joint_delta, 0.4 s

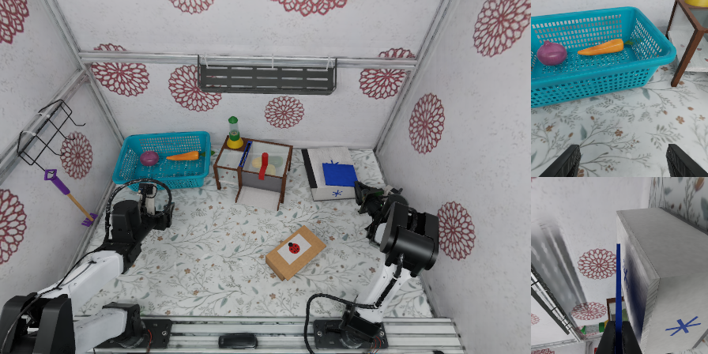R joints -26 111 39 60 -42 87, 449 -396 123, 95 29 -12, -14 3 -99, 5. L joints -2 65 24 15 5 2, 348 275 140, 89 -13 -43, -15 -99 -1, 69. Camera -147 -51 881, 64 -1 -77, 0 -100 2

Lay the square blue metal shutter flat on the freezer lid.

R499560488661464519495 L500500500500500500501
